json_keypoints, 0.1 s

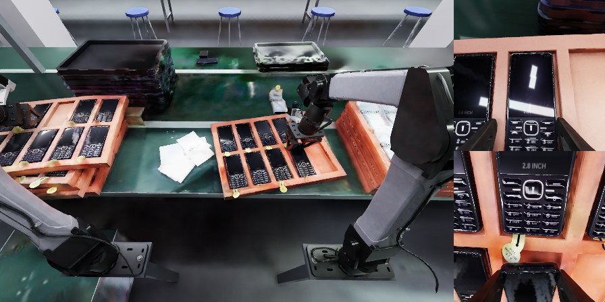R 347 -242 48, 3 8 -100, 21 -97 -7, 56. L 385 665 141, 65 12 -75, 14 -99 -3, 65. Camera -70 -4 557, 61 1 -79, 1 -100 -1
{"right": {"points": [343.8, -251.8, 167.3, 338.9, -205.5, 50.4, 354.9, -279.2, 45.0]}, "left": {"points": [307.4, 650.7, 231.2, 391.0, 622.7, 139.3, 378.7, 707.2, 142.1]}}

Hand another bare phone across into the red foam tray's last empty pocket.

{"right": {"points": [341.7, -250.3, 151.4, 331.4, -217.8, 31.3, 345.8, -285.0, 31.6]}, "left": {"points": [303.5, 656.3, 220.6, 382.6, 636.9, 122.8, 365.6, 719.9, 129.4]}}
